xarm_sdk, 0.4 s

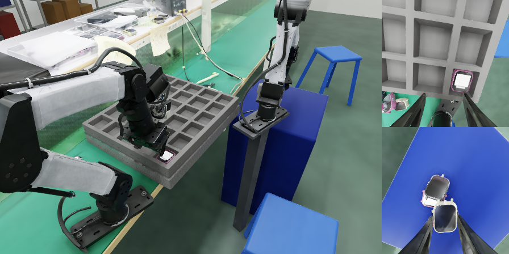R 126 -570 -41, 18 -19 -97, -61 -79 4, 41. L 57 153 99, 8 -20 -98, -92 -39 0, 64. Camera -402 403 581, 59 -51 -62, -65 -76 0
right.set_servo_cartesian([126.0, -569.9, -40.7, 177.6, -14.6, -37.2])
right.set_gripper_position(378)
left.set_servo_cartesian([56.8, 152.6, 99.1, 180.0, -12.7, -67.3])
left.set_gripper_position(593)

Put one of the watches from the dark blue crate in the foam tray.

right.set_servo_cartesian([132.8, -553.6, -4.1, 177.8, -14.5, -31.0])
right.set_gripper_position(321)
left.set_servo_cartesian([120.6, 206.3, 113.0, 172.5, -17.5, -34.7])
left.set_gripper_position(587)
